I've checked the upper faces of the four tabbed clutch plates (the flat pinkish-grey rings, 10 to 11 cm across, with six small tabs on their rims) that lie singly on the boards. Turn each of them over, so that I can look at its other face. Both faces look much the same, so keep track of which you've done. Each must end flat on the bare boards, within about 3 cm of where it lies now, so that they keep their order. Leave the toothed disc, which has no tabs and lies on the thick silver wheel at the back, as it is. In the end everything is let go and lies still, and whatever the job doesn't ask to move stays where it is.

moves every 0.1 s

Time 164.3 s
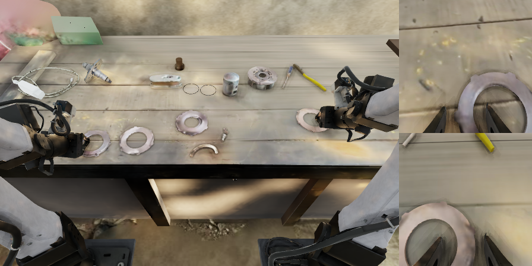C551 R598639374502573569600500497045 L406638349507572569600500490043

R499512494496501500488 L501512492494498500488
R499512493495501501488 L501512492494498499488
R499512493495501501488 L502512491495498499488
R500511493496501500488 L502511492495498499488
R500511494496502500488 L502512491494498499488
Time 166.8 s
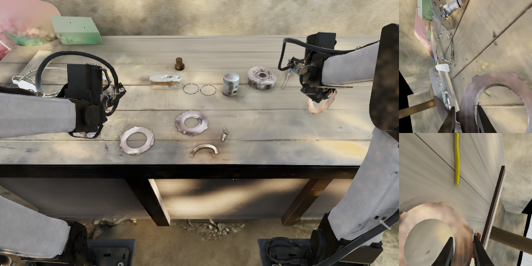C551 R596615385565553554544415531022 L413613360444552565539585465023

R502483507489496457500 L496489504494502544500
R501492503486497457500 L496497500492501544500
R500497501484498460500 L497501499490501542500
R498500501483498462500 L498505497488500540500
R498499500485499469500 L499506497488500533500
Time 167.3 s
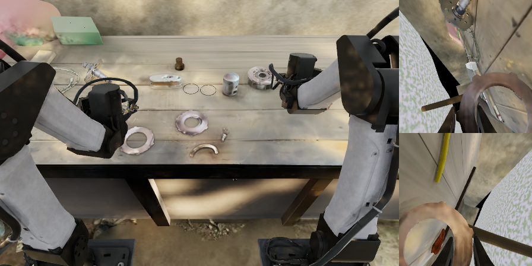C551 R596616390579522557497408540021 L413614364430520569492593465023

R497499500486499475500 L501506496488499528500
R497499499490500484500 L501508497490499518500
R496499500495501490500 L502510497493498511500
R496499500499501495500 L501509498497498505500
R495500501501501497500 L502506499500498503500
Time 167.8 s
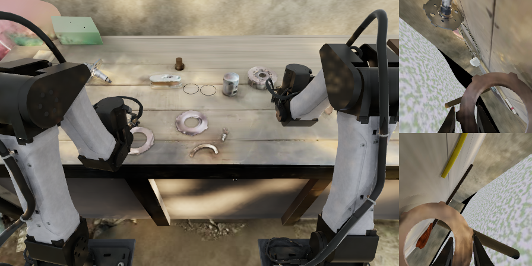C551 R596619390581515556481415549021 L413619363427513567475586456023

R496499500 L502504499
R496499500 L502504499
R496499500 L502503499
R496499500 L502503499
R496499500 L501503499
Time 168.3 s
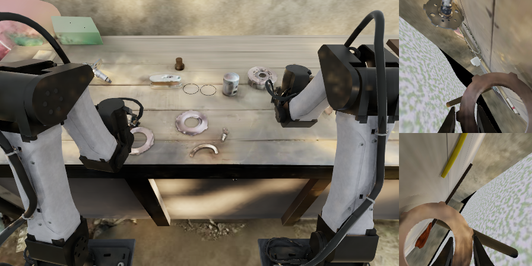C551 R596619390582514556480415549021 L413619363427512567473586456023

R496499500 L501503499
R496499500 L501503499
R497499501 L502503499
R497499501 L502503499
R498499502 L501503499
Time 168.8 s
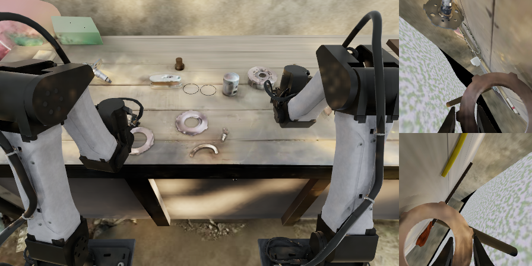C551 R596619389582513555480415549021 L413619363427512567473586456023

R499499502 L501503499
R499499502 L501503499
R499499502 L501503499
R499498502 L501503499
R499499502 L501503499
R499498502 L501503499
R499498502 L501503499
R499499502 L501503499
R499498502 L501503499
R499498502 L501503499
R499498502 L501503499
R499498502 L501503499
R499498502 L501503499
R499498502 L501503499
R499499502 L501503499
R499499502501499501524 L501503499501499499520
R499499502501500501524 L501503499501499499520
R499497502501500501514 L501501499501499499512
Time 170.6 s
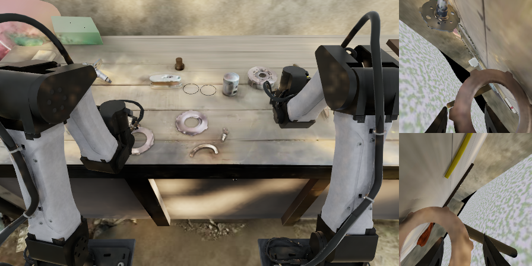C551 R595621389582514555480416551044 L413621363427513567473584454041

R500494502 L501495500503499498500
R501492502503500500500 L501495500503499498500
R501491503504500500500 L502494501504499498500
R500485494509504504512 L501485492510495493512
R499478485515508509512 L501479483515491488512
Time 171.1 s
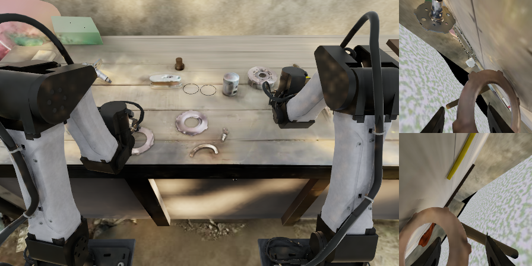C551 R595623388582516555482416551053 L413624361426516566475583451050

R499476483520512512517 L501473483522487484516
R500467485527515514511 L501468489529484481511
R503466487531517515510 L500474491530483480513
R504468487533518515505 L499475493532483480508
R503469487536518515500 L501473494536482479500
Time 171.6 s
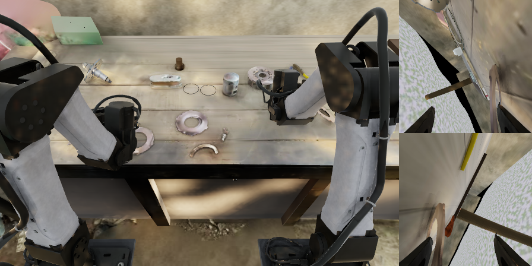C551 R594625381587523543504409541071 L412624353419522554497591459071

R501469487538518515500 L502475493537482479500
R498472491530515514500 L505479497532486481500
R496475497524511514500 L508482503526489482500
R496477504520508515500 L509486507518492482500
R496480507517506517500 L511488511516494480500
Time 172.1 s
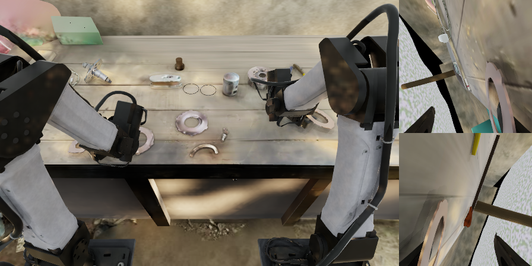C551 R592629374589533532523408531071 L412627347416532543518592466071

R497482511513505522500 L510489516513495475500
R499484513511505526500 L509491518509496472500
R500486516510505529500 L509494520506496468500
R501490516509505531500 L508498520504496467500
R500494515506505533500 L509500520501496466500
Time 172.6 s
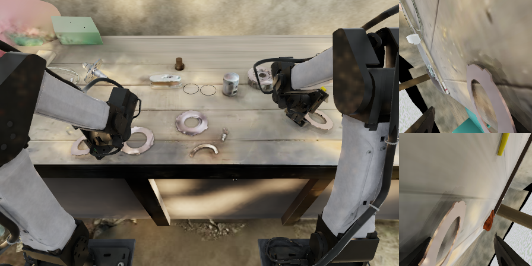C551 R591633373576560523551422536071 L413632346427560533546578459071

R497498514503504534500 L511501519499497466500
R484499510502503534500 L521500513498498466500
R474499505500502532500 L531500507497499466500
R465498500500502528500 L543500501498500468500
R460497499501503525500 L548499497499499471500
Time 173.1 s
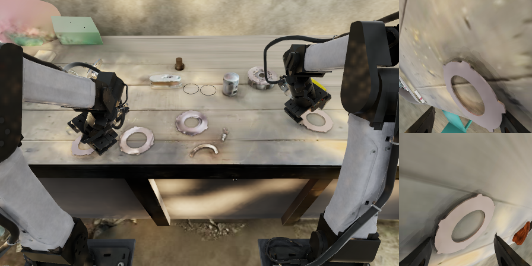C551 R584636371550586512577450539071 L417634344448584519570554453071

R467483500503503519500 L543486498501499476500
R471470502504502515500 L538472500502499481500
R480461507506501510507 L532466513510501478494
R489455513509502506507 L527463528520503475494
R494453514511502504509 L525466533523505473490
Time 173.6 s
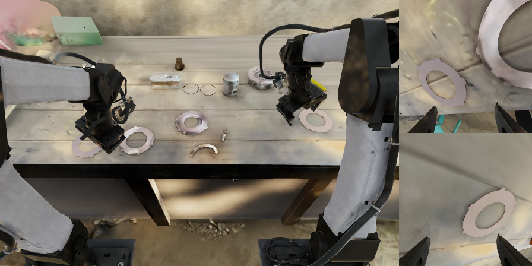C551 R576632368537593505584464540079 L428630343472594520581534453064

R496453513511501502506 L523472529521507472492
R496453511510501502509 L524480523517510472489
R496453510510500501506 L526486519516511471493
R496453510510500501506 L527489518516512471493
R496453509510500501500 L528489518517512471500
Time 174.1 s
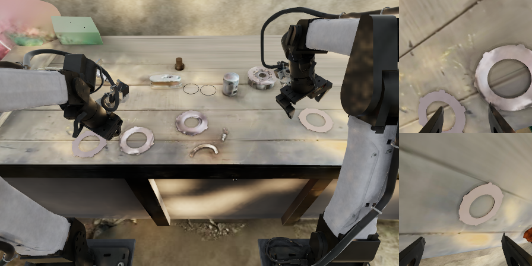C551 R575624368537593506584464540090 L433628352505591541586516452049

R496454509510501501500 L527489516516511473500
R497455509510501501500 L526490514515511474500
R497459508510501501500 L522493510512510478500
R498462508510501501500 L518496506509509482500
R499467507509501501500 L514502502506507488500
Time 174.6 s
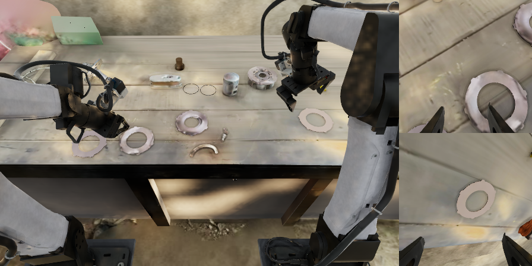C551 R574617369537593506585464539091 L439628357532579553584502447048

R499470507509500501500 L511506502504505492500
R499473506509500501500 L508506501503503495500
R499474506509500501500 L505505501502502497500
R499474505508500501500 L503499501502502497500
R499474504508500501500 L503495502503501498500
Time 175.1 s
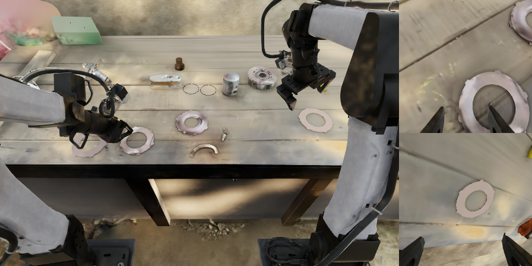C551 R574617369537593507585464539091 L440633356536577552583499445048

R500474505508500501500 L503493503503501498500
R499474506509500501500 L502493503503501498500
R499474506509500501500 L502492504503501498500
R500474505508500501500 L502492504503501498500
R500474504508500501500 L502492504503501498500
R499474505508500501500 L502492504503501498500
R499474505508500501500 L502492504503501498500
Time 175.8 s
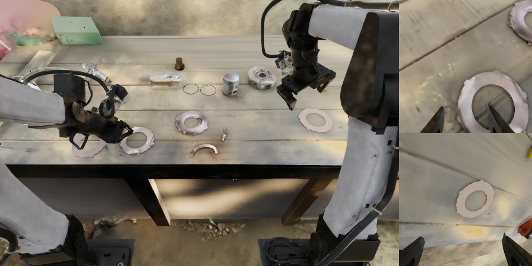C551 R574617369537593507585464539091 L440633356537577552583498444048

R500474506509500501500 L502493504503501499500
R500474506509500501500 L501493504
R499474505508500501500 L500494503
R499474504508500501500 L500495503
R500474505508500501500 L500495503
R499474506509500501500 L500495503
R499474506509500501500 L500495503
R500474505508500501500 L500495502
R500474504508500501500 L500495502
R499474505508500501500 L500495502
R499474506509500501500 L500495502
R500474506509500501500 L500495502
R500474505508500501500 L500495502
R500474504508500501500 L500495502
R500474505508500501500 L500496502
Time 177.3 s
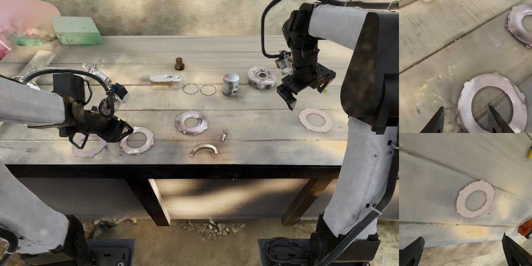C551 R574617369537593507585464539091 L441632357538576553583498444048

R500474505508500501500 L500496502
R499474506509500501500 L500498501
R500474506509500501500 L500498501
R500474505508500501500 L499506499
R500474504508500501500 L499514496
R500474505508500501500 L499520493
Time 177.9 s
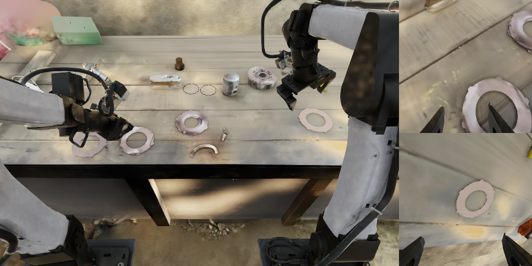C551 R574617369537593507585464539091 L440631358537573557583502444048

R499474506509500501500 L500526489495500499500
R499474506509500501500 L500527490495500499500
R500474505508500501500 L500527490494500499500
R500474504508500501500 L499526488494500499500
R500474505508500501500 L499524489495500499500
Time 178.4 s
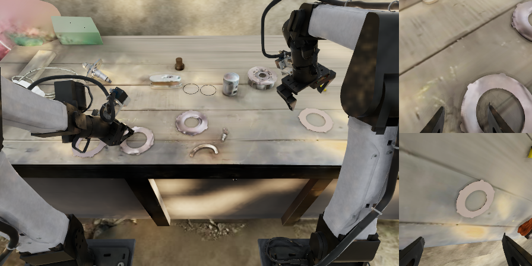C551 R574617369537593507585464539091 L440635358537573557583502444048

R499474505508500501500 L499524488495500500500
R500474506509500501500 L499524488494500500500
R499474506509500501500 L499521489494500499500
R500474505508500501500 L499518490495500499500
R500474504508500501500 L500515491495500499500
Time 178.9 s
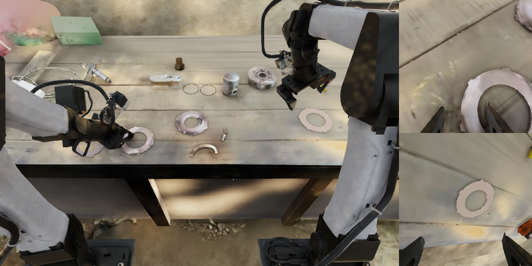C551 R574617369537593507585464539091 L439638357537573557583502444048

R499474506509500501500 L501515491495500499500
R499474506508500501500 L501515491495500500500
R500474505508500501500 L501515491495500500500
R499474506509500501500 L501515491495500500500
R499475506509500501500 L501515491495500500500
R500475504508500501500 L501515491495500499500
R500475504508500501500 L501513492496500500500
R500475504508500501500 L500512492495499500500
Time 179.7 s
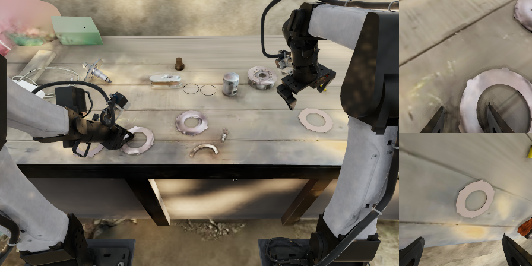C551 R574616369537593507585464539091 L440638357538573557582501443048

R500475504508500501500 L500512492495499500500
R500475504508500501500 L500512492495499500500
R500475504508500501500 L500512492495499500500
R500478504507500501500 L500512492495499500500
R500486503504500501500 L500512492495499500500
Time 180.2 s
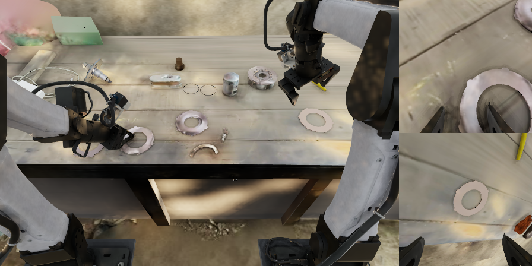C551 R573611369536592512585462537091 L440638357538573557582501443048

R500495502 L500512492495499500500
L500512492495499500500
L500512492495499500500
L500512492495499500494
L500512492495499500494
L499512492495499501488
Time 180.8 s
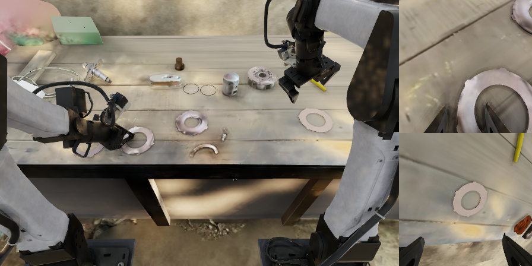C551 R573610370536593513585462536091 L440638357540572557582500443040

L498511493496498502488
L498511493496498502488
L498512492495498502488
L498511492495499501488
L498511492495499501488
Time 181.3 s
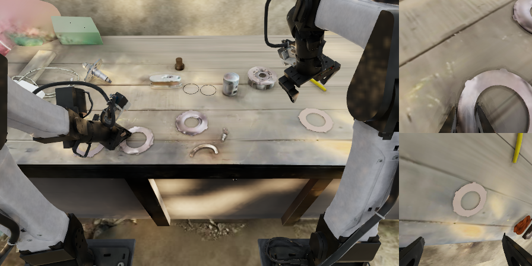C551 R573610370536592513585462536091 L440638357539572557582501443021

L498511492495498501489
L498511492495498501489
L498512492495498501494
L498512492495498501494
L500495495495498501494
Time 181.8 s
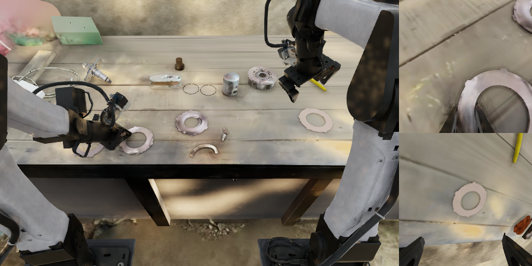C551 R573610370536592513585462536091 L440638357539572557582501443020

L501478499495498501504
L502461503499500508500
L503445512508501516500
L505439523517504525500
L504438529523506532500
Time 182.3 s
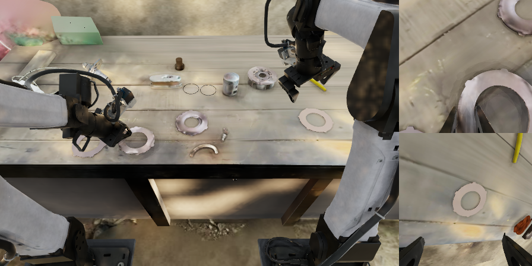C551 R573610370536592513585462536091 L443630353530580552579509440020

L503446527523506536500
L501452522521505538500
L499452522522504539500
L499450523523504539500
L499450524524504539500
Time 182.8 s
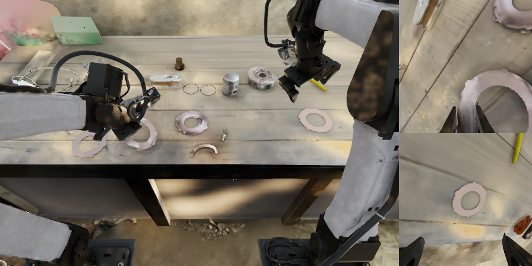C551 R573610370536592513585462536091 L449622356503577564555552435020

L499451523525504538500
L499456520524504538500
L499464514521503539500
L499477507518502540500
L498487505516502541500
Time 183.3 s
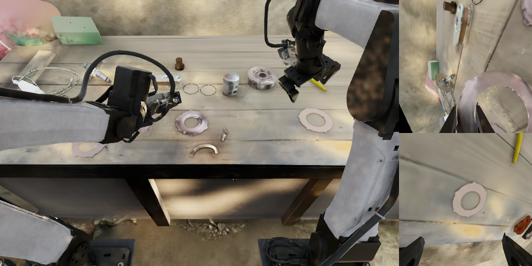C551 R573610370536592513585462536091 L454611364483550585518586452020

L498495503514502542500
L498499502513501543500
L499502501511501541500
L499506500508500540500
L499507499505499534500
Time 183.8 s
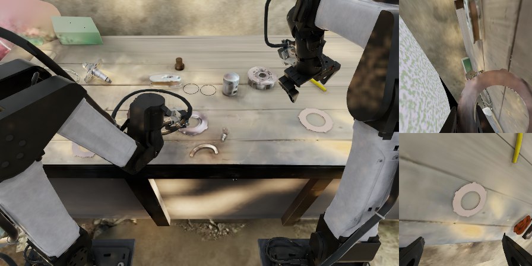C551 R573610370536592513585462536091 L456613367474522594479594472020

L500507498502499529500
L499506498501499519500
L499506499500498512500
L500506499500498506500
L501505499501498502500
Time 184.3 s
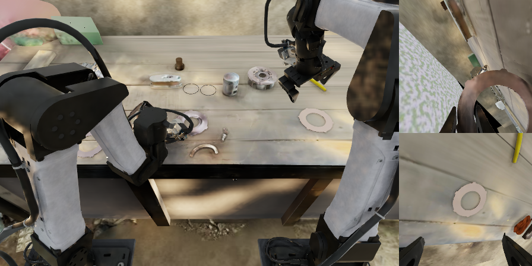C551 R573610370536592513585462536091 L456618366470514594456586473020

hold
hold
hold
hold
L501500500501499500525
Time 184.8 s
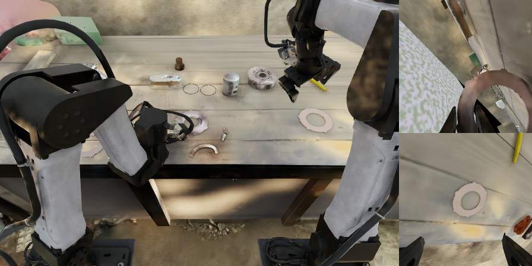C551 R573610370536592513585462536091 L456619366469513594456586474025

L501500500501499500524
L500497501501499499514
L500492502503499498500
L501491502503500498500
L501491502503500498500
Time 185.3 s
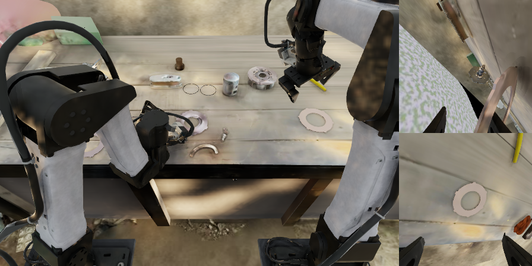C551 R573610370536593513585462536091 L456621366469514594455585472044

L496484494505496491511
L492477486507491484511
L492474485510488477516
L493469490515485472512
L492476492515484471512
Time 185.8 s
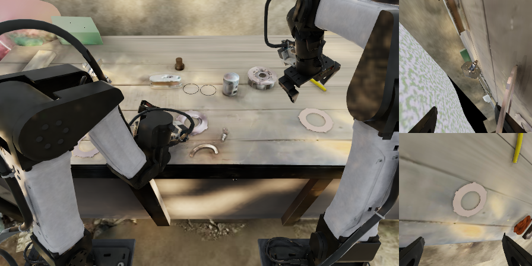C551 R573610370536593513585462536091 L454620360462519590470590468067

L491479492516483470506
L491479492518483468500
L492479491519483467500
L497482494514487472500
L503485497510490476500
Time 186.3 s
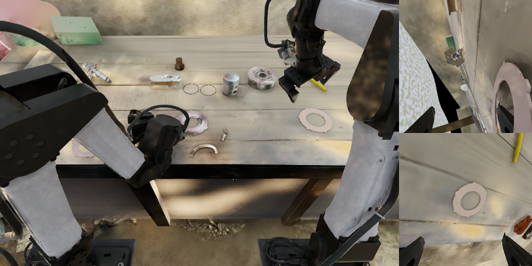C551 R573610370536593513585462536091 L449624353451527583497594467071

L508487502505493478500
L510489505502495478500
L511489509498496475500
L513490513494496473500
L514493515491496471500
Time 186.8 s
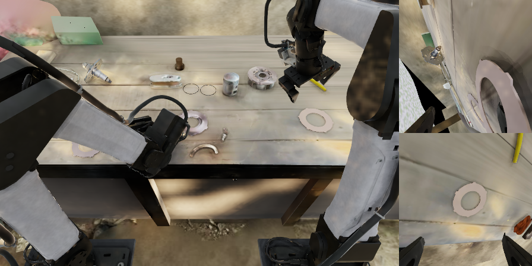C551 R573610370536593513585462536091 L449629350450549571511585449071

L514496516489496470500
L514500514486497470500
L515500513484497471500
L522498504483498472500
L528498493482499473500
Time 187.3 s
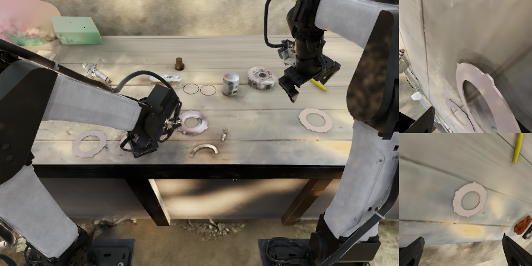C551 R573610370536593513585462536091 L449633349460578549533562429071

L534498483484499475500
L535497478487498477500
L532483481491498481500
L530470484495499483500
R484500502503498504495 L505460496500499486505
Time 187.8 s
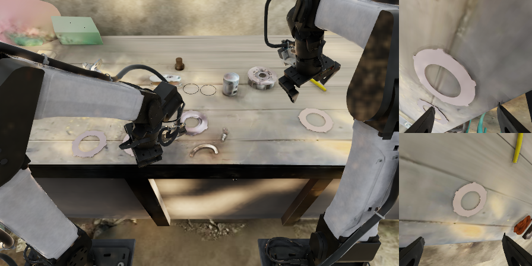C551 R573610370535593513585462536090 L455633337471592528542538418072

R468500503505495508495 L481452508506498487505
R444504504509492514488 L459454511507499490508
R425508503512489519490 L449460509506502494506
R416507499513489523488 L446468503504505496508
R415505498513489525490 L444475498501507497505
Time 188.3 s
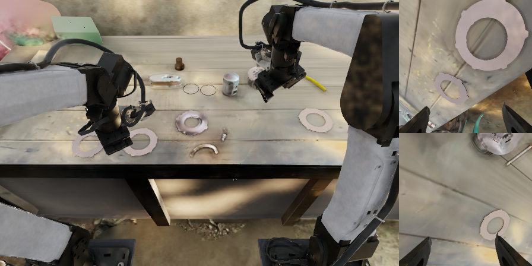C551 R550615375516594529585472544072 L435620340476592531551539424085

R417506497513489526488 L443479495500507498507
R417510495512489526489 L444480496501508498505
R418512493511489525491 L445478498502509498500
R418513493510488525500 L446476500503509498500
R425513492509489524500 L450472504505510498500
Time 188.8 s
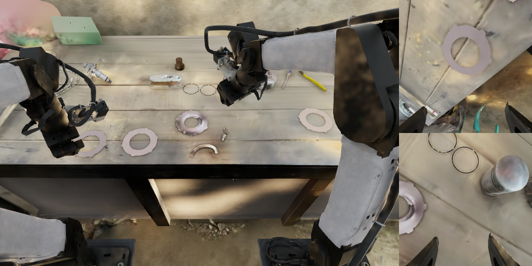C551 R516621379481585549583487554057 L408617335477594526553535423090

R432516491507490522500 L453469510507510499500
R448520489503492517500 L463474510506510499500
R460524487499493513500 L472479509505509499500
R478527487497496508500 L486481509505508499500
R488526488497498504500 L494482510506506499500
